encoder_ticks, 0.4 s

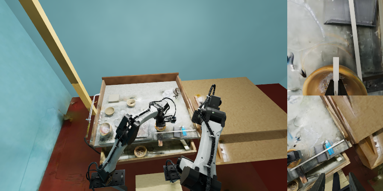R joints -30 63 78 -75 0 0, 208 -349 266, 43 -25 -87, -50 -87 0, 36. L joints -48 134 113 -57 15 50, 306 -171 49, -5 -32 -95, -99 16 0, 6. Camera -128 5 878, 68 -5 -73, -8 -100 -1
1704,2760,2932,1190,2047,2045,36,1505,3570,3330,1402,2215,2616,6

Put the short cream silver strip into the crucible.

1704,2760,2932,1190,2047,2045,36,1574,3373,3221,1400,2279,2604,1
